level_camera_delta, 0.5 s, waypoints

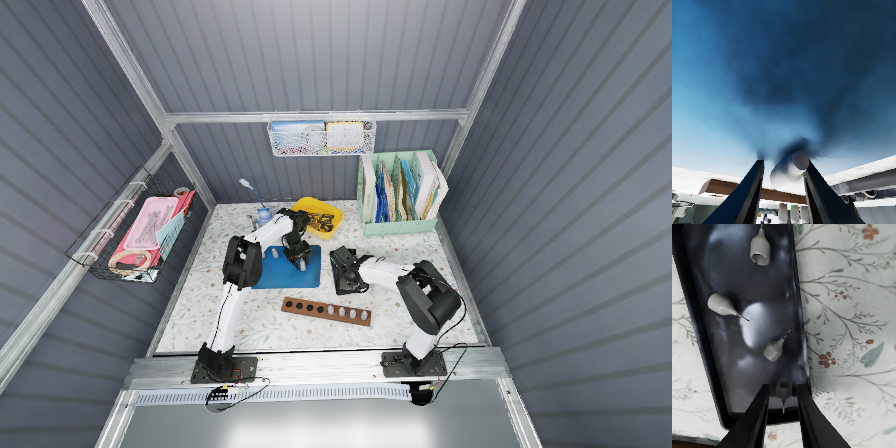R 55 870 414, 0 95 30, 100 -1 2, 27. L -154 875 498, 14 95 -26, 84 3 54, 41. Camera 892, -1 77 63, 100 1 0

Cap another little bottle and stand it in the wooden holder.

R500500500500500500501 L502495510503499499501
